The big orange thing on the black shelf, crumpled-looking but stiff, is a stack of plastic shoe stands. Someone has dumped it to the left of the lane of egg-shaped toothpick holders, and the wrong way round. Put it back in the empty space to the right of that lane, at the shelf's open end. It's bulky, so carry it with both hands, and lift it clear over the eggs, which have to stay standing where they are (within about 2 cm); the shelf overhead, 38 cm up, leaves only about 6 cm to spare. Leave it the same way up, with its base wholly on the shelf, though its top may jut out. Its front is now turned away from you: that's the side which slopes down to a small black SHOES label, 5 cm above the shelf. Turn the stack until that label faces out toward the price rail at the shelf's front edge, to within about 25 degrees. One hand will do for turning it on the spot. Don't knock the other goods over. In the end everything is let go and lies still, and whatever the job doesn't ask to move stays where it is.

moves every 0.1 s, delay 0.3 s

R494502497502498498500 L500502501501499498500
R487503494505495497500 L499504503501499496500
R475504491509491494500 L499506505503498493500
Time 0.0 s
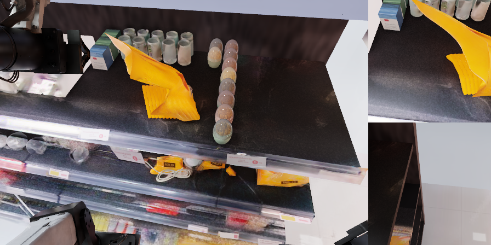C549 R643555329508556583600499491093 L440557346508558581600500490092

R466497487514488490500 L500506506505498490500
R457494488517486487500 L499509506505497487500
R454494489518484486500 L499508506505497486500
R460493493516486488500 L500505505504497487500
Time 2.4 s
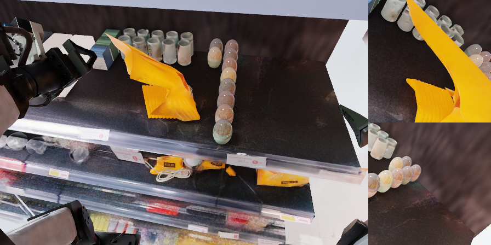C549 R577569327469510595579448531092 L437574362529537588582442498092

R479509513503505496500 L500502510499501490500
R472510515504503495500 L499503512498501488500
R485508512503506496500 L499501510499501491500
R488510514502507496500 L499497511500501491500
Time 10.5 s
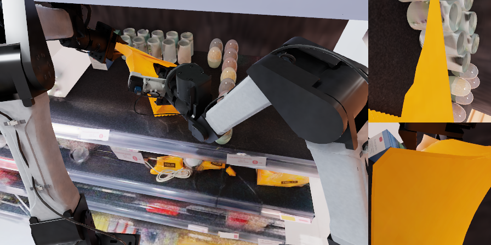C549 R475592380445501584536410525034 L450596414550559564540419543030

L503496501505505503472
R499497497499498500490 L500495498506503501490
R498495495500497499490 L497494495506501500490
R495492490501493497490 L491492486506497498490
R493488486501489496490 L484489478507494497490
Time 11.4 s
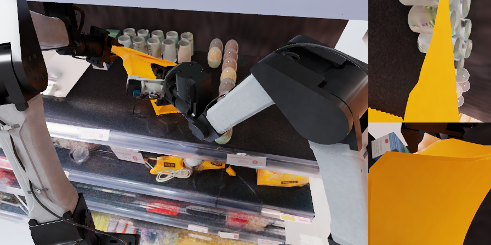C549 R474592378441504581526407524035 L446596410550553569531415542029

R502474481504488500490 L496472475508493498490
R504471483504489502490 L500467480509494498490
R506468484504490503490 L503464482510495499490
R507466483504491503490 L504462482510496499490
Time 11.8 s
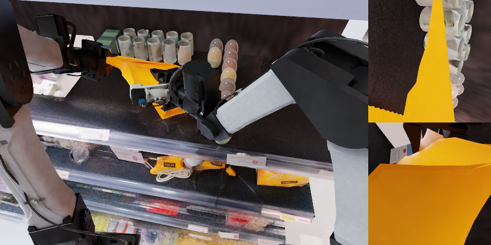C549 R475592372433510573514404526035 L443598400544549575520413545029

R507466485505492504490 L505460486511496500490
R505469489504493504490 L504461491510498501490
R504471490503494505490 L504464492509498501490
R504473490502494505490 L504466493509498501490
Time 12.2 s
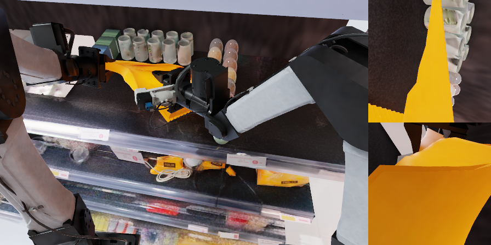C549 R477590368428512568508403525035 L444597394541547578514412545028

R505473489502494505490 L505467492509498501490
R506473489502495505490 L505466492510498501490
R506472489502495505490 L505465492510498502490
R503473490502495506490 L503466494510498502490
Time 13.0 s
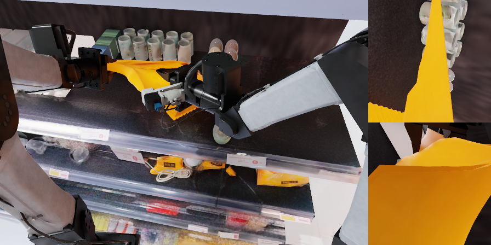C549 R480587365425512565504403523035 L446594389538545581510411545028

R500478494501497507490 L501470499509500503490
R499479494500497506490 L500472500508500503490
R498485495499497506490 L499479500506500503490
R498492497498498505490 L499489501504500502490
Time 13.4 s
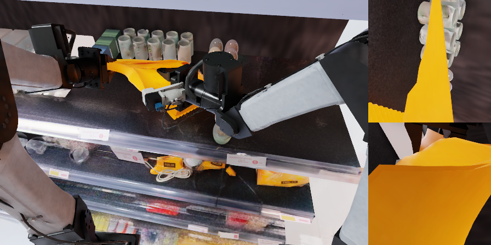C549 R480586365424511564504403522035 L446593389538544581510411543028

R498497498497499504490 L499495502502500502490
R498498498497500503490 L499498502
R498498499498500503490 L499498502
R499497499 L499498502
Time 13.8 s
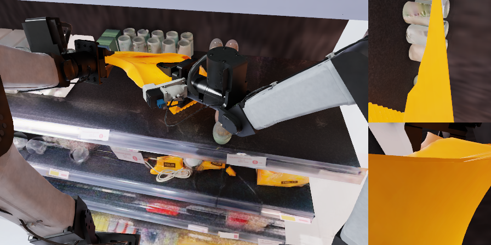C549 R481582364423508563506402520035 L447587388538540583511409539028

R500497500 L499498502
R500497501 L498498502
R500497501 L498498502
R500497501 L498498502
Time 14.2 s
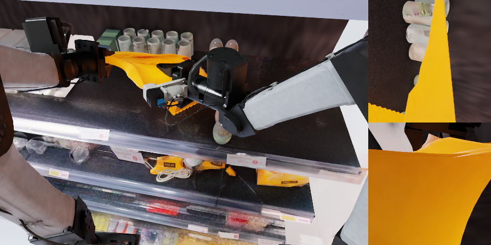C549 R481582364422508562508403522035 L447587388538540583511409539028

R500497502 L498498502
R500497502 L498498502
R500497502 L499498502
R500497502 L499498502
R500498502
R500498502
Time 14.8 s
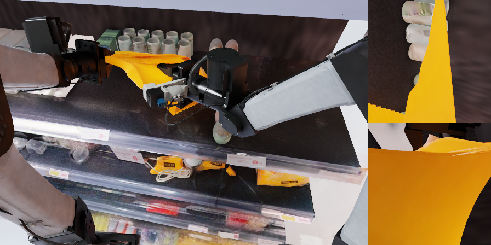C549 R481582364422508562508403523035 L447587389538540583512408539028

hold
L498501501
hold
hold
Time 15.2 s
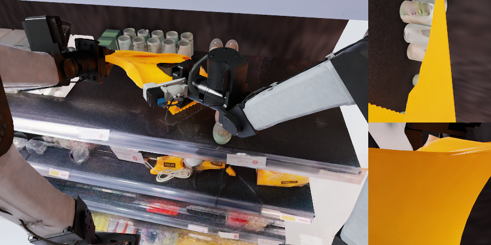C549 R481582364422507563509403522035 L447586389539539583512408538028

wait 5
R505496497500499499490 L503499496500499500490
R511493493500498498490 L508497491500498499490
R519487485500496497490 L517493482500496498490
R527483479500494497490 L524491474499495497490
R533484473500493496490 L530496468497494496490
R535488472498493496490 L532503467495495496490
R528495475497494496490 L526511472493495496490
R528497476497494497490 L526513473492496497490
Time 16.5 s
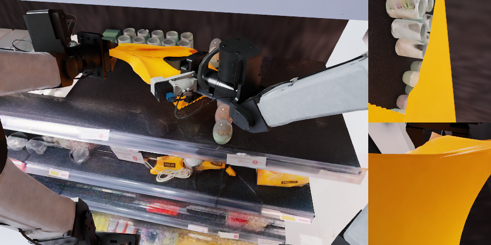C549 R487576362422508562507403521036 L452579386537535586510406534028

R531498476496495497490 L529515473492496497490
R528501478496495497490 L526518475492496498490
R529501479497495498490 L527518477492497498490
R531504479495495498490 L530520477491497499490
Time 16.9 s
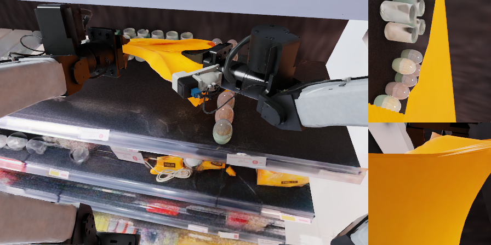C549 R498569356421510560504402522036 L463573379535534587507406534028

R529507481494496498490 L527524479490497499490
R530507482496496498490 L529523481491498500490
R533508483496497499490 L532523482491498500490
R530509485496497499490 L529524485491498501490
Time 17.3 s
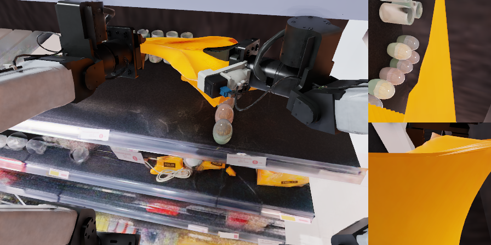C549 R507565352420512559502403522036 L472570375535533587505406534028

R531510486496498499490 L530525487492499501490
R534514488496499499490 L534529489491499501490
R531518489495499498490 L531534490490499502490
R532522491495500498490 L532539493490500502490
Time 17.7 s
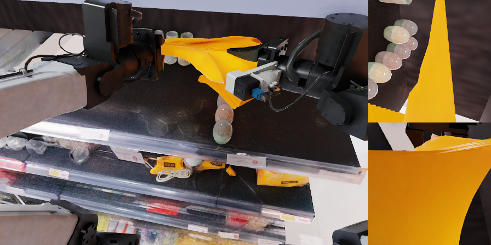C549 R518563347420513559501403523036 L484569370536533587503406534028

R533525492495500498490 L534542494490500502490
R530526493495500499490 L530543494489500503490
R529530494494501500490 L529547496489500504490
R530533496494501500490 L531550499490501504490
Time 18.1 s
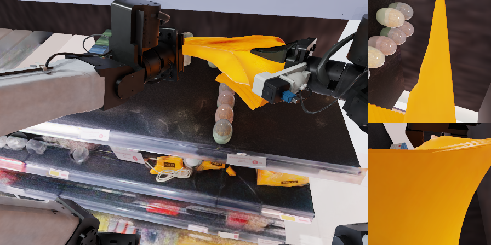C549 R529562345421513560501402522036 L495568369539531587503405533028

R527533496494501500490 L528550499489501504490
R525536499494502501490 L527553502488502506490
R525539502493503502490 L527555506488503507490
R522539502493502502490 L523555506489502506490
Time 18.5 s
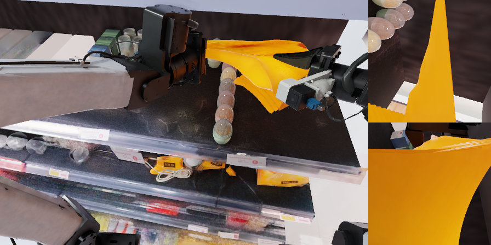C549 R542565344424513564501402521036 L509571369543530585504405532028

R520541505492503503490 L523557509488503508490
R520542507492505504490 L523557513488504509490
R517540507492504505490 L520555512488504509490
R516540508491505505490 L520556514487506510490
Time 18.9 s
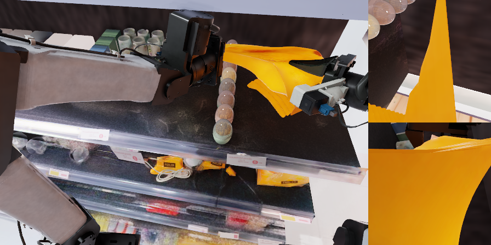C549 R551570345428512568504402522036 L519576373548531582507406532028

R515540510491506507490 L521556517487507512490
R513538509491506506490 L519554515487507511490
R512539510490507507490 L519556515487508512490
R514536512490509508490 L521554518487509513490
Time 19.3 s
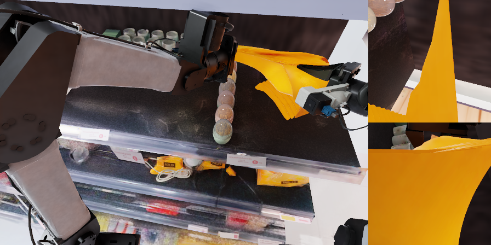C549 R558575350433510574510403522036 L528579380552534578513406533027

R511534509490507507490 L517551514488508512490
R511534509490507508490 L517553513487508513490
R510534509490507509490 L517552513487508514490
R508531506491506507490 L513550510488507512490
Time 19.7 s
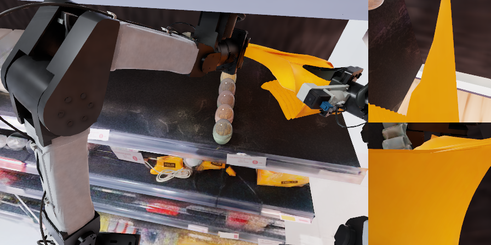C549 R564579355440507580519405523036 L537582388557540572523408533027

R506527504492505506490 L511546508489506511490
R505526504492505506490 L509545506489505511490
R505525504493504505490 L509544507490505511490
R504522502494503504490 L506541504491504509490
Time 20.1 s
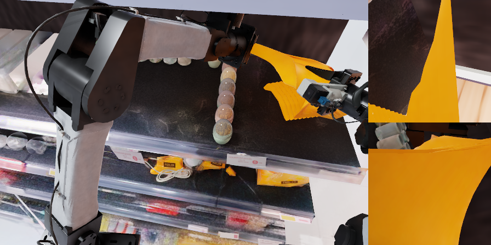C549 R567583359446505584529407524036 L543585394559547566533412534027

R503521501494503503490 L504540502492503509490
R502520501494502503490 L503540501492503509490
R502519501495502503490 L502539502492503509490
R502519502495502503490 L502538502492503509490
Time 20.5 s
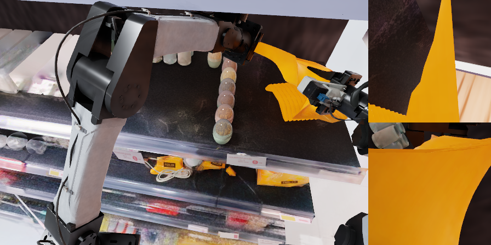C549 R570585362451505587535410525036 L548587397560552561539415535027

R501518500495501503490 L500537500492502508490
R501517500496501502490 L500536500493502508490
R501517501496501503490 L501536500493502508490
R500516500496501502490 L500535499493502508490
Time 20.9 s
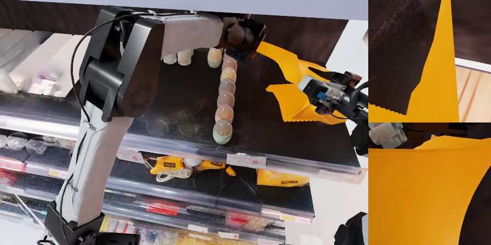C549 R571586363453505588538411525036 L550588399560554559542416535027

R499515499496500501490 L498535498493501507490
R499514498496500501490 L496534497493500506490
R498514498496500501490 L496534496493500506490
R498514498496500501490 L496534496493500506490
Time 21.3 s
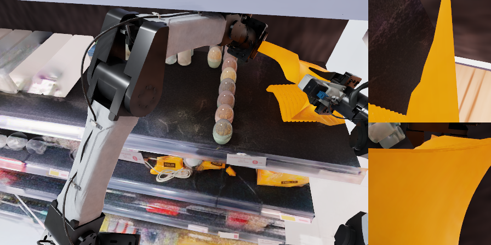C549 R572587364454504589540412525036 L551589400560556557544417534027

R498514498496500501490 L496534496493500506490
R498514498496500500490 L496533496494500506490
R498512498497500500490 L496531496494500505490
R499509498 L496527497495500505490
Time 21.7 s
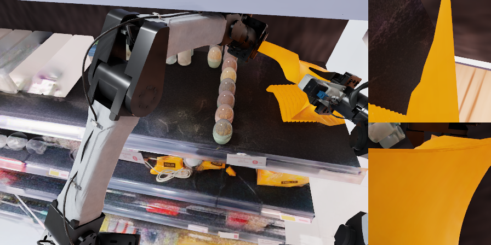C549 R572587364455505589541412525036 L551589400560556557545418535027

R499506499 L497522497496500504490
L497516498498500503490
L497512499
R500497500 L497511499
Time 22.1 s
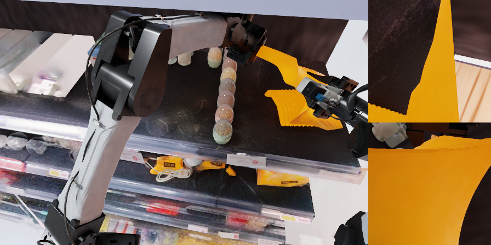C549 R572590363455507589542414528036 L551593400559560555546420538027

R500497500 L497510499
R500497500 L497509499
R500496501 L497508500
R500496501 L497507500
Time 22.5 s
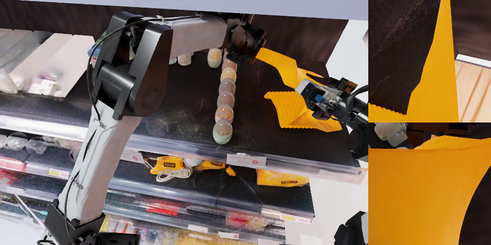C549 R572591363455508589542414529036 L551594400559560554547420538027

R500496501 L497507500
R500496501 L497507500
R500496501 L496507500
R500496501 L496507500
R500496501 L496507500
R500496500 L496507500500499503490
R500496500 L496507500500499503490
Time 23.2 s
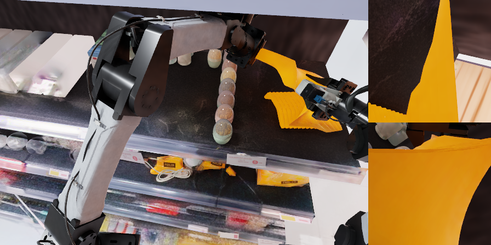C549 R572592363455508589542414529036 L551595400559560554547420538027

R500496500 L496506500500499503490
R500496500 L496507500500499503540
R500496500 L496506500500499503540
R499497500 L497505499497498500540
R499500499501499497466 L502496497493495493528
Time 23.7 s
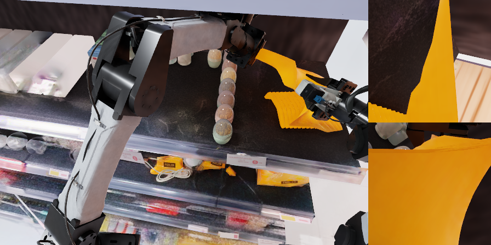C549 R572592363455508589542414529036 L551595400559560554548420537031

R498500499502499497466 L503496496491494490522
R499501499501499497466 L504494496491494490509
R499502499501499497490 L504493497491494490500
R499502499501499497490 L504493497492494490500
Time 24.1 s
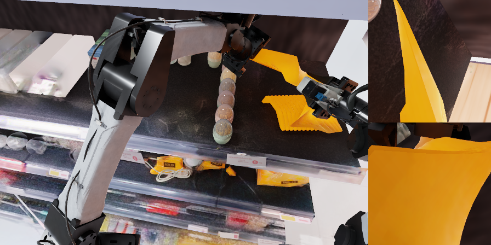C549 R572590363455507589544415529034 L549598401555562556558424529087

R499502499501499497490 L503492498493494491500
R499502500501500498490 L498490499497496490500
R498502501501502499490 L493488499501498488500
R498502502500506501490 L480483493506501486500
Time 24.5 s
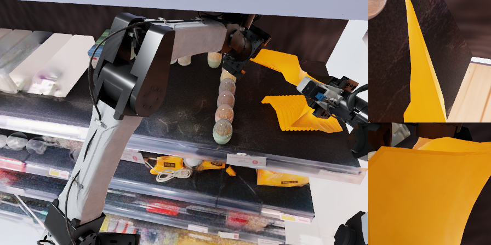C549 R572590363455507589543414528034 L549599400555563555555423533091

R498504504500510503490 L467477489509503485500
R500506506498515506490 L458471486509505488500
R504511507496519509468 L456464486510507490500
R511513507495520510469 L465464488510507492500
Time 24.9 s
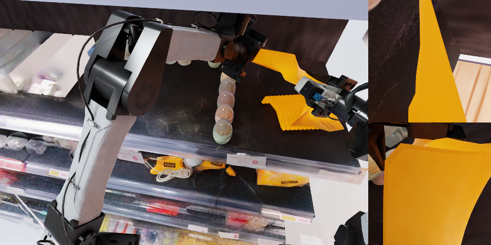C549 R571589364456505589541412525033 L547600399562554557546416530091

R516514509495524511469 L468468485510509494500
R517513512495527510490 L466472481510510495500
R516513511495526509490 L468474483509509496500
R518513511495528508490 L466472483510509496500
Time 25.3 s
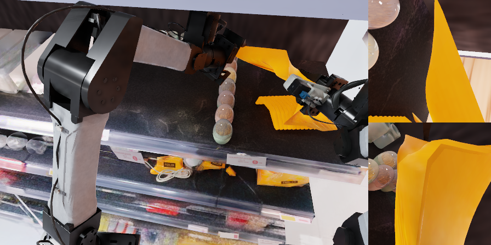C549 R567588365460502592543412521032 L535596396569545558540411521092

R521513511496530507490 L466473481512509497500
R521513510496529506490 L469475481511508497500
R523513511497530506490 L468476481511509498500
R525512512497532505490 L466477480511510498500
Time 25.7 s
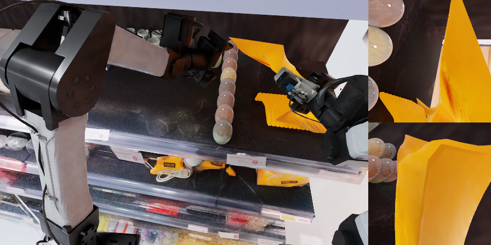C549 R565588369477502597550414513032 L524593390575539554539409511092

R526512512497530504490 L469478481510509498500
R527512511497531504490 L468477480511509498500
R527512511497532504490 L467477478512510498500
R526511510497530504490 L470478480511509498500
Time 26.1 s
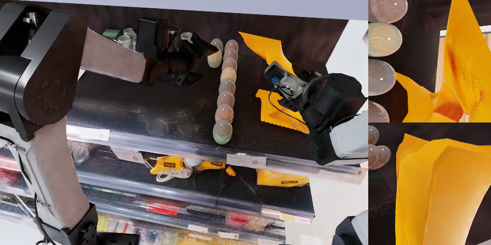C549 R565589372495501600553415503032 L513591384579535550540408501092

R527511509498532504490 L472478481511509498500
R528512509498534503490 L474480480511509498500
R528512510498537503490 L482483484508507498500
R529512508498538503490 L491485489506505498500
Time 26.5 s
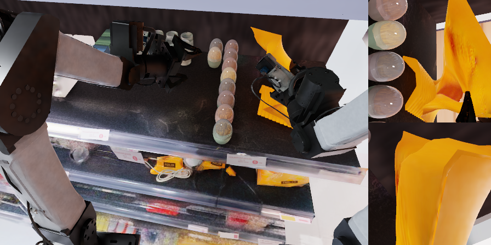C549 R566589376515501599553415493031 L502589379583531547539408491092

R530512505499539504490 L498487492504503499500
R531512503499540503490 L497488495503501499500
R531513501500540503490 L497488496
R530513498500540503490 L497488497
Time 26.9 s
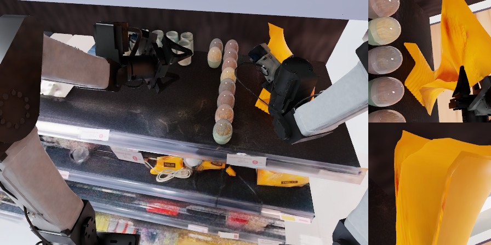C549 R568588381536502593550415482031 L497587376586527543537409484092

R529513496500539503490 L497490498
R528513494500538503490 L497495499
R524513490501531502490 L498498500
R522513488501528501490
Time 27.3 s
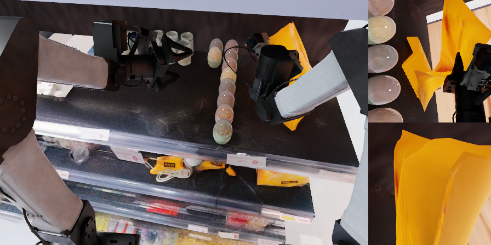C549 R572588387564502577542415467031 L497585375587526543537409481092

R520514488501526501490
R519513490501527501490
R517513489501523501490
R517514488502523501490
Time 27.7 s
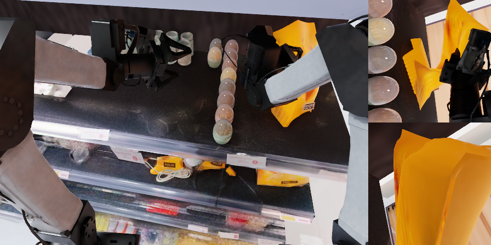C549 R576588389579503561534416459031 L496584375586526543537409481092

R518516488502524500490
R516516487503521500490
R515516484503518499490
R514517483503515498490
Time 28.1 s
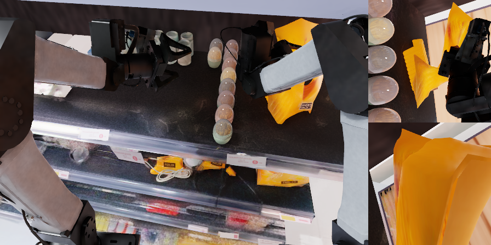C549 R577588391587504550530415456031 L496584375586526543536409481092

R514517483502514498490
R514517484501513498490
R513517485501512498490
R513517485501511497490
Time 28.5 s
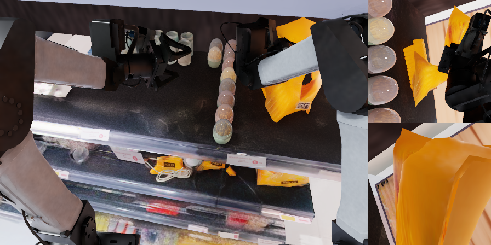C549 R577588391589505545528416453031 L496584375586526543536409481092

R511517487499509497490
R509518490495506497490
R508519492494503498490
R507518494494503498490
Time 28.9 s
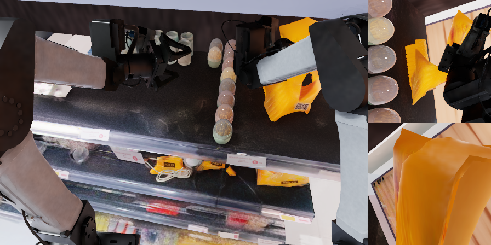C549 R578587389592503539525419446031 L496584375586526543536409481092

R507518495493502498490
R506518495493501498490
R506518495493501498490
R506518496492501498490
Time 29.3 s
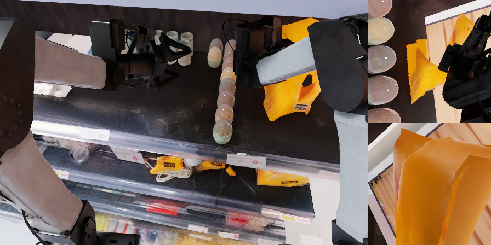C549 R579587388593502536524421443031 L496584375586526543536409481092

R506518496492501498490
R506518496492500498490
R506518496493500498490
R506519496492500497490
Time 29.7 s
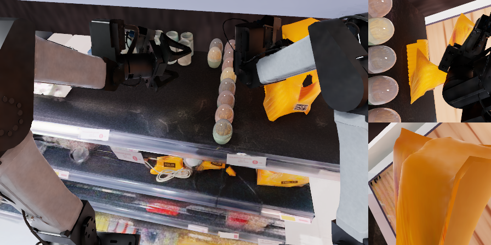C549 R579587388594502535523421443031 L496584375586526543536409481092

R506519496491500497490
R505519498489499497490
R505519498489499498490
R505519498489499498490
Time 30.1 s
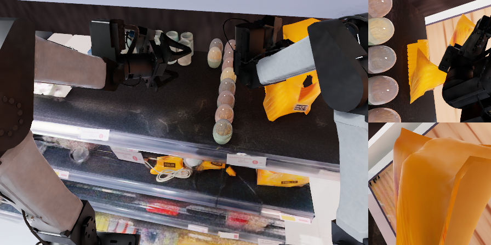C549 R579587387594501534522422441031 L496584375586526543536409481092

R505518498492499498490
R505517497493499499490
R505518498492499498490
R505517499492498499490
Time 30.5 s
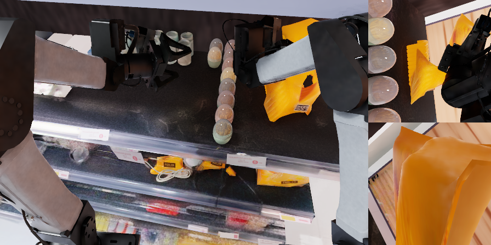C549 R579587388594502534522421443031 L496584375586526543536409481092

R505518498491498498490
R505517499492498498490
R505518499491499498490
R505518499491499498490
